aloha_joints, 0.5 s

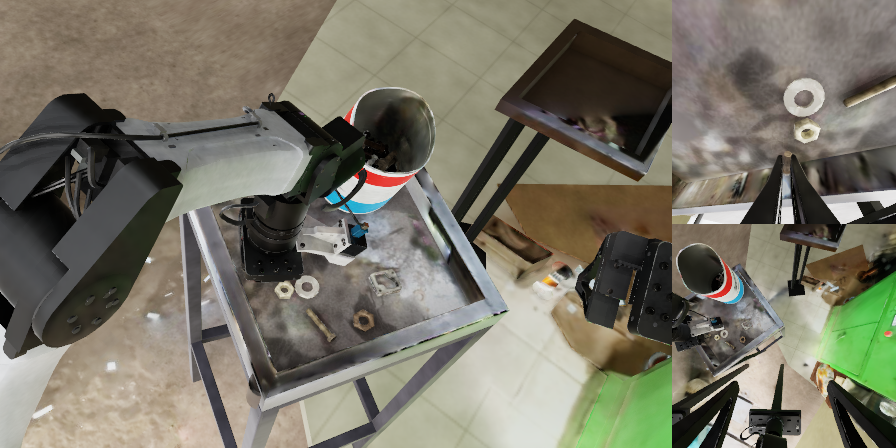R joints -12 76 97 -84 -7 -11, 272 -267 310, 48 2 -87, 1 -100 -2, 95. L joints -28 122 90 -62 -2 40, 343 54 24, -3 7 -100, -93 -37 1, 10. Camera -3 -3 694, 56 -2 -83, 23 -96 18
[-0.489, 2.128, 1.576, -1.079, -0.038, 0.693, 0.10, -0.205, 1.320, 1.697, -1.460, -0.118, -0.185, 1.00]

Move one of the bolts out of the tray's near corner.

[-0.367, 2.134, 1.729, -1.110, -0.014, 1.059, 0.00, -0.205, 1.320, 1.697, -1.460, -0.118, -0.185, 1.00]
